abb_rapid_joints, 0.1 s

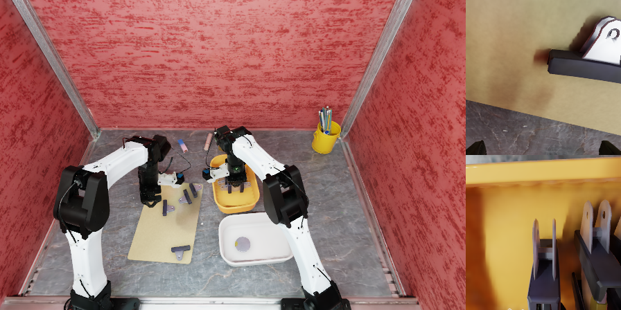R joints 29 140 128 -78 0 -68, 410 -76 66, 0 -1 -100, 99 13 0, 7. L joints -16 118 92 -70 -10 56, 357 229 69, -6 20 -98, -96 -29 0, 79. Camera -128 -62 888, 63 0 -77, 0 -100 0
T_ROB_R: MoveAbsJ [29.3,139.8,127.8,-78.4,0.1,-67.9], vmax, fine, tool0;
T_ROB_R: g_MoveTo 7.0;
T_ROB_L: MoveAbsJ [-16.2,118.5,92.3,-70.2,-9.7,55.7], vmax, fine, tool0;
T_ROB_L: g_MoveTo 78.5;

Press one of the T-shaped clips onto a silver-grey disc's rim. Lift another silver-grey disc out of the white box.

T_ROB_R: MoveAbsJ [29.1,139.9,128.1,-77.6,-1.3,-68.5], vmax, fine, tool0;
T_ROB_R: g_MoveTo 0.0;
T_ROB_L: MoveAbsJ [-16.0,118.5,92.6,-70.4,-9.3,55.7], vmax, fine, tool0;
T_ROB_L: g_MoveTo 78.8;
